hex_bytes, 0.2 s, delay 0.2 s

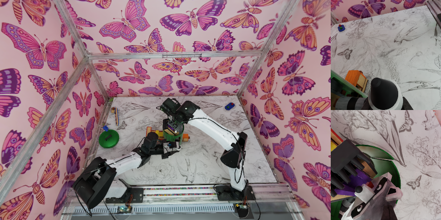R 61 661 444, 1 87 49, 64 -38 67, 0. L 58 763 321, 91 36 19, 11 23 -97, 31. Camera 888, -1 78 62, 100 1 0

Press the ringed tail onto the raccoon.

7D97DC84080E7E77EEFFF800800800800800800FFF
